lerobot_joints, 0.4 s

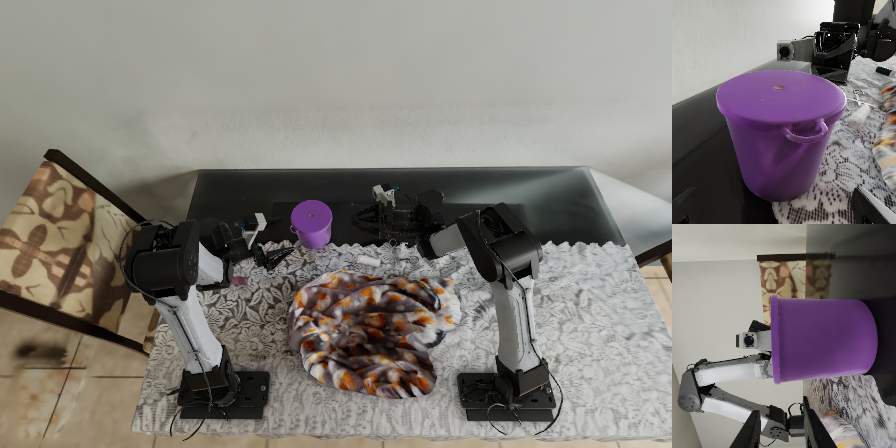R joints 22 132 62 66 -65 87, 388 11 94, 5 100 -3, -3 -3 -100, 30. L joints 8 117 33 61 72 21, 361 203 64, 43 -90 -13, -90 -43 2, 95. Camera -81 42 869, 51 2 -86, 1 -100 -2
{"right_j1.pos": 21.6, "right_j2.pos": 131.8, "right_j3.pos": 61.5, "right_j4.pos": 65.6, "right_j5.pos": -65.4, "right_j6.pos": 87.3, "right_grip.pos": 32, "left_j1.pos": 8.4, "left_j2.pos": 117.1, "left_j3.pos": 32.9, "left_j4.pos": 60.7, "left_j5.pos": 71.6, "left_j6.pos": 21.3, "left_grip.pos": 100}

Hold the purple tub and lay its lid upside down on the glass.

{"right_j1.pos": 23.0, "right_j2.pos": 133.2, "right_j3.pos": 64.0, "right_j4.pos": 67.1, "right_j5.pos": -64.5, "right_j6.pos": 88.2, "right_grip.pos": 31, "left_j1.pos": 8.1, "left_j2.pos": 117.1, "left_j3.pos": 33.5, "left_j4.pos": 61.0, "left_j5.pos": 71.5, "left_j6.pos": 21.5, "left_grip.pos": 100}
